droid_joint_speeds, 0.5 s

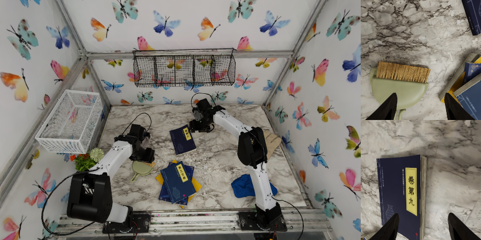R joints 29 135 118 -52 -14 16, 465 -30 73, 20 38 -90, 26 -91 -33, 65. L joints -10 84 56 -49 9 2, 282 233 88, 21 -18 -96, -23 -96 14, 64. Camera -122 64 878, 64 -1 -77, -2 -100 0

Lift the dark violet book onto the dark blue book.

[0.01, 0.04, -0.03, 0.07, -0.01, 0.03, 0.31, -0.23, 0.78, 0.84, 0.07, 0.09, -0.86, 0.31]
